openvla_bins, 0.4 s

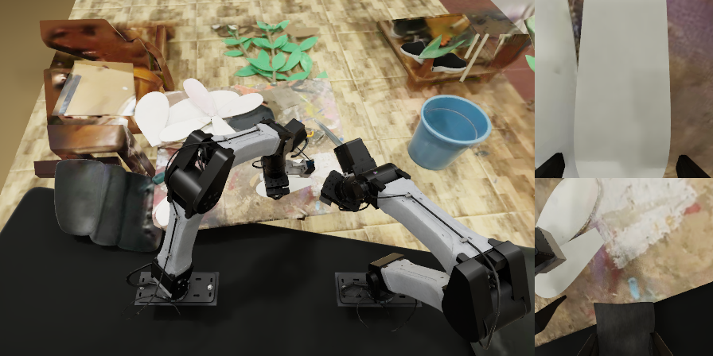R 169 45 827, -23 17 96, 85 52 11, 37. L 22 22 938, 1 50 86, 16 85 -50, 82. Camera 843, -2 -50 -87

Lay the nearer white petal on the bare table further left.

128 128 128 128 128 128 87 127 129 128 126 127 129 191
